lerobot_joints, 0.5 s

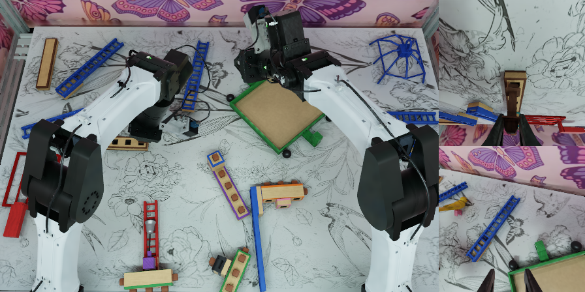R joints 22 122 100 -22 -12 8, 525 -53 150, 56 46 -68, 40 -88 -26, 31. L joints -25 128 105 -75 -21 66, 387 186 72, 3 38 -93, -100 5 -2, 18. Camera 3 2 866, 40 0 -92, 0 -100 0
{"right_j1.pos": 21.8, "right_j2.pos": 121.9, "right_j3.pos": 99.8, "right_j4.pos": -22.3, "right_j5.pos": -12.1, "right_j6.pos": 8.4, "right_grip.pos": 34, "left_j1.pos": -25.2, "left_j2.pos": 127.6, "left_j3.pos": 104.8, "left_j4.pos": -74.8, "left_j5.pos": -20.9, "left_j6.pos": 65.6, "left_grip.pos": 19}

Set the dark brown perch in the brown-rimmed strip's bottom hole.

{"right_j1.pos": 21.8, "right_j2.pos": 122.1, "right_j3.pos": 99.8, "right_j4.pos": -22.3, "right_j5.pos": -12.1, "right_j6.pos": 8.6, "right_grip.pos": 35, "left_j1.pos": -24.9, "left_j2.pos": 127.2, "left_j3.pos": 104.9, "left_j4.pos": -76.4, "left_j5.pos": -20.9, "left_j6.pos": 65.9, "left_grip.pos": 0}
